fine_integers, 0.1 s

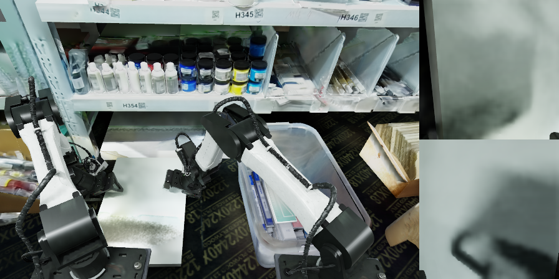R 385 129 35, 22 48 -85, 6 -88 -48, 89. L 354 359 37, 20 -50 -84, 6 -85 53, 89. Camera -210 17 844, 73 0 -68, 3 -100 3
38477,12861,3482,-26235,-61,-3105,8852,35352,35950,3670,25800,1598,2426,8867

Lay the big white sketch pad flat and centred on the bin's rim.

37683,12553,3991,-26235,101,-2511,8786,36011,36509,3980,26073,1467,2836,8800
